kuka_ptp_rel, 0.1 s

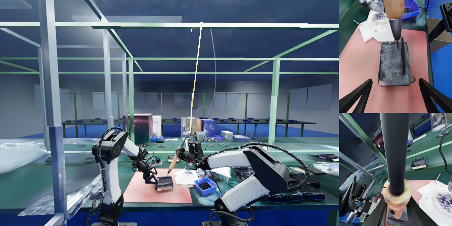R joints 37 56 27 19 9 36, 297 -69 238, 87 46 -17, 30 -78 -55, 34. L joints -12 86 44 -29 43 62, 259 90 80, 9 -71 -70, -99 -14 1, 93. Camera -417 4 562, 100 -1 -6, -1 -100 0

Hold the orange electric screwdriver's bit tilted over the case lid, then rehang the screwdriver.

R: PTP_REL {A1 -0.03, A2 0.05, A3 0.05, A4 -0.06, A5 -0.03, A6 -0.04}
R: GRIP(0.0)
L: GRIP(93.7)
